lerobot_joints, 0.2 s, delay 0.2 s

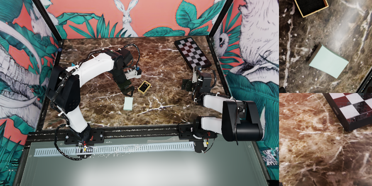R joints -1 67 12 18 2 1, 299 -318 65, 80 -8 -60, -7 -100 3, 95. L joints -37 99 77 -65 15 23, 226 73 114, -14 -24 -96, -85 -46 24, 95. Camera -182 27 844, 47 -3 -88, -5 -100 1
{"right_j1.pos": -1.2, "right_j2.pos": 67.0, "right_j3.pos": 12.3, "right_j4.pos": 18.3, "right_j5.pos": 2.2, "right_j6.pos": 1.0, "right_grip.pos": 99, "left_j1.pos": -37.2, "left_j2.pos": 99.3, "left_j3.pos": 76.9, "left_j4.pos": -65.4, "left_j5.pos": 15.5, "left_j6.pos": 22.6, "left_grip.pos": 99}

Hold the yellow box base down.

{"right_j1.pos": -0.1, "right_j2.pos": 63.8, "right_j3.pos": 11.9, "right_j4.pos": 15.8, "right_j5.pos": 0.2, "right_j6.pos": 0.0, "right_grip.pos": 99, "left_j1.pos": -35.5, "left_j2.pos": 106.3, "left_j3.pos": 88.3, "left_j4.pos": -73.2, "left_j5.pos": 17.8, "left_j6.pos": 2.2, "left_grip.pos": 100}
